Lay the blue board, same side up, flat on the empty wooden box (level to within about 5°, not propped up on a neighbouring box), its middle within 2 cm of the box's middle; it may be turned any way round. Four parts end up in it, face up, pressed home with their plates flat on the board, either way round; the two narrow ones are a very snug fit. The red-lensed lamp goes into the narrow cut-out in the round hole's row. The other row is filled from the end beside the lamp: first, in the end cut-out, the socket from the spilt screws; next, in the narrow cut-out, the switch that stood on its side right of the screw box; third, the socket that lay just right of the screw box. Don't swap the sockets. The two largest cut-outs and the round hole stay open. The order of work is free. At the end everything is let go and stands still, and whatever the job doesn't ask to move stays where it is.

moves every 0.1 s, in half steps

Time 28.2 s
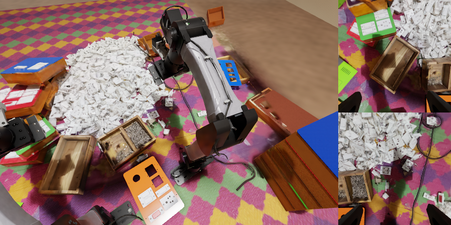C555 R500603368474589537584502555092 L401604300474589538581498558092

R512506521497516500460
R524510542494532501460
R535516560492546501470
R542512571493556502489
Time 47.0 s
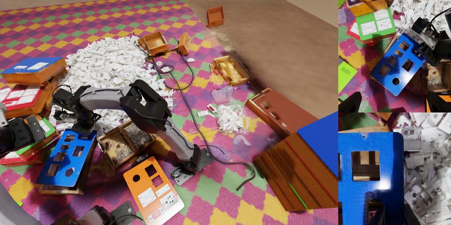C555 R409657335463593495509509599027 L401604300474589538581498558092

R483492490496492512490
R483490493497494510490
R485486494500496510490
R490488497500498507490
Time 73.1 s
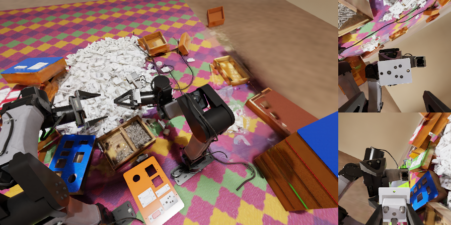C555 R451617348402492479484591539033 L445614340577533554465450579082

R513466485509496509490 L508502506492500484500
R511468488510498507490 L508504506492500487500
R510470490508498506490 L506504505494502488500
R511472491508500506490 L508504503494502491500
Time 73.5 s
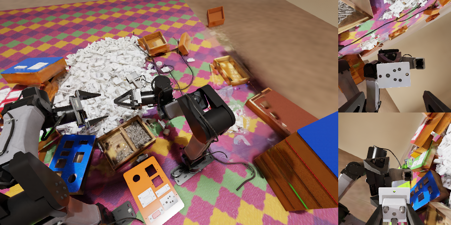C555 R451616347403491478483590540033 L445614340578531554464452580082

R510472493506500505490 L506502502494502491500
R508478493506500505490 L503500502496500495500
R505486496
R501496498
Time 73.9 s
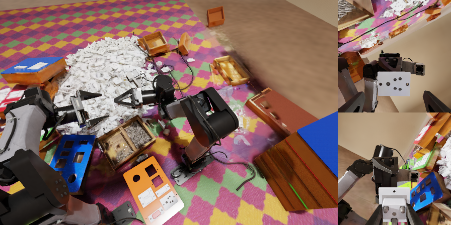C555 R452613346403490477481588543033 L446615341579530553463454581082

hold
hold
hold
L510496503
L522492504501500498500
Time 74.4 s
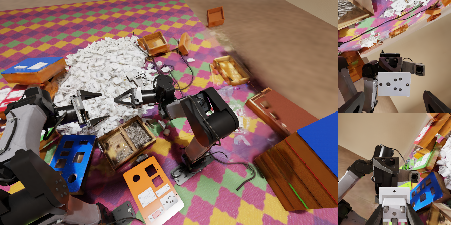C555 R452613346403490477481588543033 L447615341580529553462456582082

L528492506
L525488506
L515476503509498504500
L510472503511498505500
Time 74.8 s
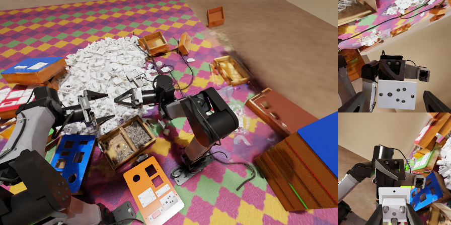C555 R452613346403490477481588543033 L451616342581529551462459583082

L512476501510498507500
L514480501508498506500
L517482500508498506500
L514480501510498507500
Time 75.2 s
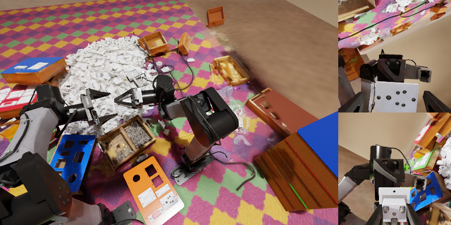C555 R452613346403490477481588543033 L453616343582528551462460583082

L509480501510496507500
L503482500509496509500
L498482499509496509500
L498484496509496509500
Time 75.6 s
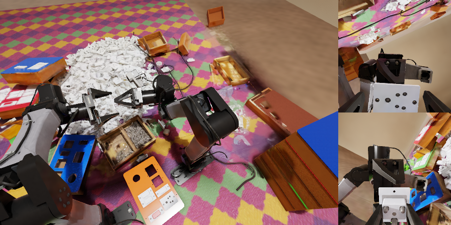C555 R452613346403490477481588543033 L454616344582527551461460583082

L498484496510496510500
L498484496510496510500
L498486496507498510500
L497492500504498508500
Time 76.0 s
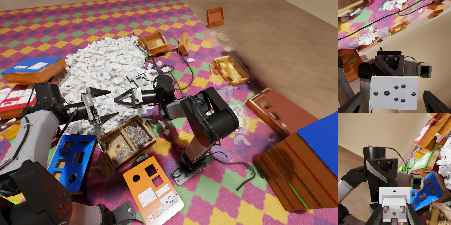C555 R452613346403490477481588543033 L455613343581527553462456581082

hold
hold
hold
hold
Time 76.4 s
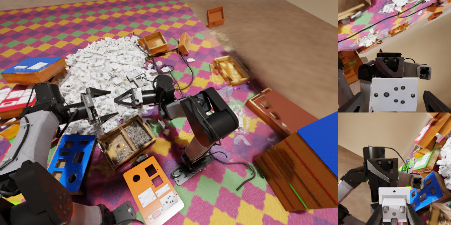C555 R452613346403490477481588543033 L454614343579529553462456581082

hold
hold
hold
hold
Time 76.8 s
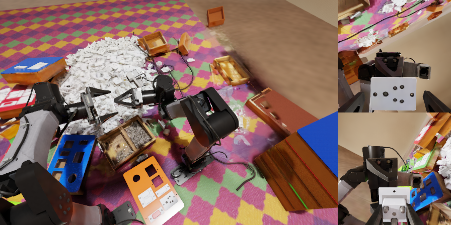C555 R452613346403490477481588543033 L454614343579529553462455581082

hold
hold
hold
hold
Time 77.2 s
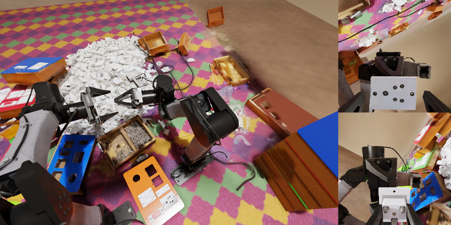C555 R452613346403490477481588543033 L454613343579529553462455581082

L500502500500500497460
L500502500501500498460
L500502500501500498481
L500502500501500498487
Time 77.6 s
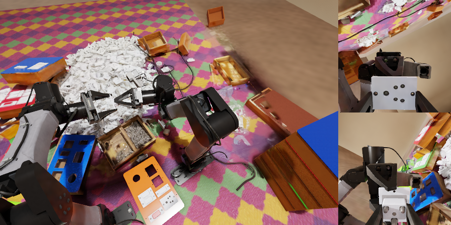C555 R452613346403490477481588543033 L454614343579529553462455581057

L500502500501500498487
L500502500501500498487
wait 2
R500500500500500500514
R500500500500500500511
R500498500498500499508
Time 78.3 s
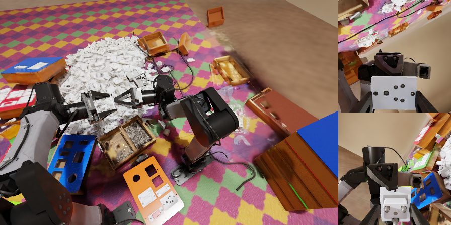C555 R452613346403490478481588543043 L454614344579529554462454580057

hold
hold
hold
R518506516496502499500 L475502487499500502490
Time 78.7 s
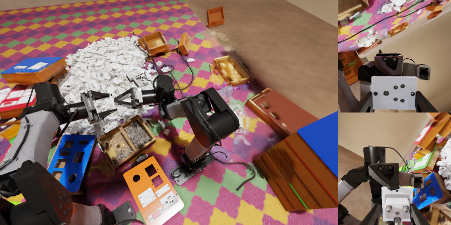C555 R453613346403490478481588544043 L454614344580529553463454580057

R536510532494506498500 L449504478501500506490
R525516553492516494500 L431512472510502517490
R504526565490522490500 L420524471516502529490
R485536568486524485500 L435536467517506537490
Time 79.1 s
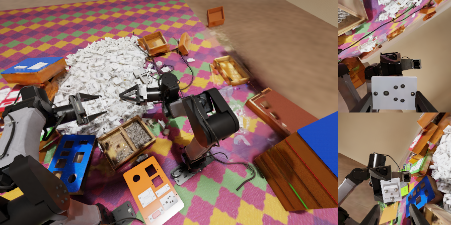C555 R457613352402490485485589543043 L445614341577530557465446577057

R477540585489532482500 L446542465520510544490
R478548591491536476500 L452542470519512551490
R481562590490538470500 L450544473518512553490
R489576583490536463500 L449546478517512555490
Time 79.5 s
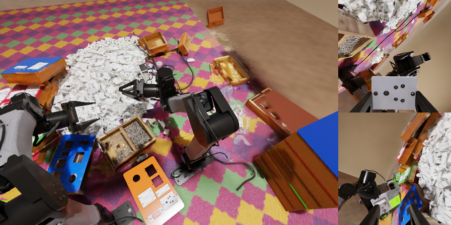C555 R454618364400500503501591541043 L437619337571540559483430569057

R494584580491534459500 L448544477519512556490
R502588568491532454500 L449542475516514556490
R506590559494528451500 L448542472515514558490
R514590545495522449500 L449542468513516559490
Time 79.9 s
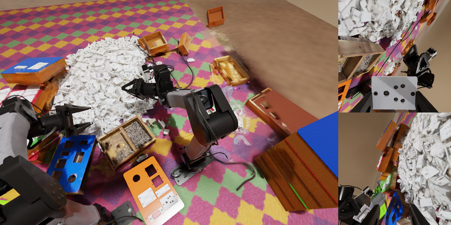C555 R455628374404520519526590535043 L430624335562550560505421561057

R517590535496518448500 L450540463513518559490
R523588522496512445500 L450538461512520561490
R527586514496508445500 L448534459512520561490
R529580504496502445500 L449532458510522561490
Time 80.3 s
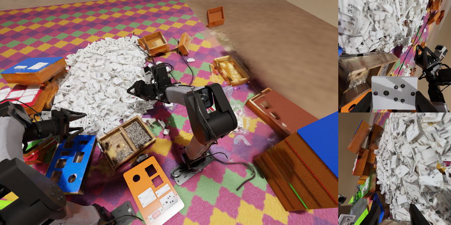C555 R459638378414543527550581531043 L423628331553560560529421553056

R534578495494500444500 L449532455508524563490
R539574487494496444500 L447534454507526562490
R543570482491492444500 L445532453504528562490
R547564477491488444500 L444532451502528561490
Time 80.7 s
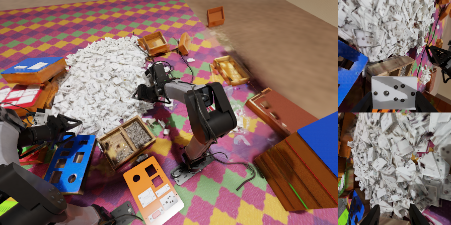C555 R466646377428564527569566529043 L416632326543569558554429545056

R548558471491486444500 L445530450501530563490
R552552463489484445500 L445528447500532562490
R554548460487482446500 L445526447497532562490
R559542457486478448500 L443524446495534561490
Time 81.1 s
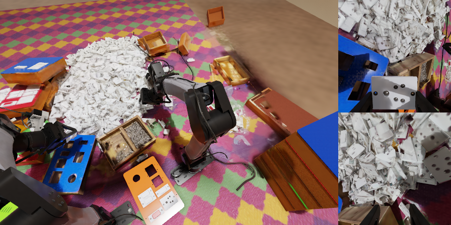C555 R473651374444580522582548532043 L410636320532577555575444535056

R561538453485476447500 L443526443493534560490
R562534449482474447500 L441526442489536559490
R565528446481474449500 L442526440487536558490
R565524441479472450500 L443530439485538558490
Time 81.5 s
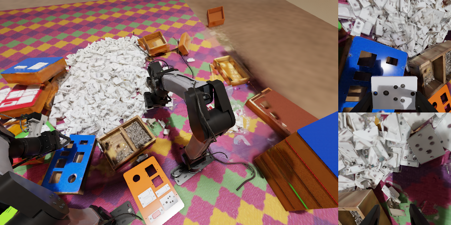C555 R482654368462592513587530538043 L403639313520585549591465522056

R569522439477470451500 L444534434483538557490
R564524443477470453500 L447542437482536551490
R558524448478472459500 L451546445481532546490
R550524452479476465500 L455544453483528540490
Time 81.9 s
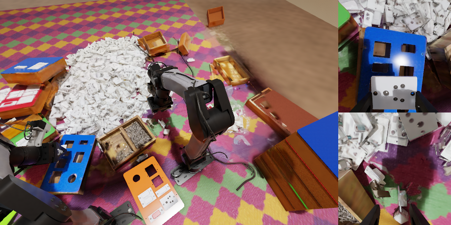C555 R489656363478597506587517546043 L398645307511589543598483510056

R534516463482482474500 L464528464486520529490
R524520471484486481500 L470522473491514523490
R515526476485488487500 L475522479493508517490
R512530477487490488500 L480526480492506514490
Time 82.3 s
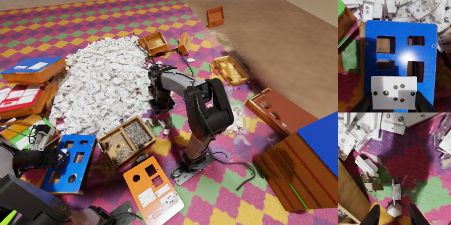C555 R493658360486599502585511551043 L396650305507591540600491502056

R512532477485492489500 L481524481492504511490
R511534475485492489500 L480520483493502512490
R509534477487494491500 L481522481492502511490
R511534478487494491500 L483524480491500509490
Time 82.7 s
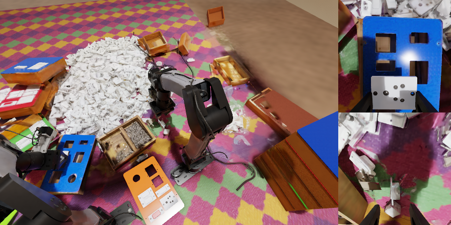C555 R495660359488599499585510552043 L395653304506591540600493501056

R510534480489494492500 L481522481493500510490
R507528483490494493500 L481516481491500509490
R503524485490494493500 L484512481491500509490
R502520487492496494500 L483508483491500509490
